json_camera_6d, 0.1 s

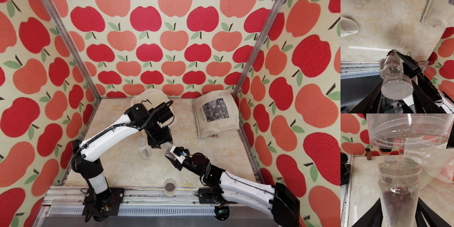R 0 206 742, -80 -31 51, 54 -75 39, 52. L -22 146 670, 36 62 70, 91 -39 -12, 55. Camera 877, 1 -64 -77
{"right": {"position": [0.000, 0.206, 0.742], "rotation": [-0.259, -0.589, -0.766, 0.536, -0.747, 0.393], "gripper": 0.052}, "left": {"position": [-0.022, 0.146, 0.670], "rotation": [-0.195, -0.686, 0.701, 0.914, -0.387, -0.125], "gripper": 0.055}}

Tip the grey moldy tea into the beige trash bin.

{"right": {"position": [-0.001, 0.204, 0.741], "rotation": [-0.252, -0.586, -0.770, 0.546, -0.743, 0.387], "gripper": 0.039}, "left": {"position": [-0.029, 0.146, 0.670], "rotation": [-0.270, -0.655, 0.706, 0.909, -0.416, -0.038], "gripper": 0.043}}
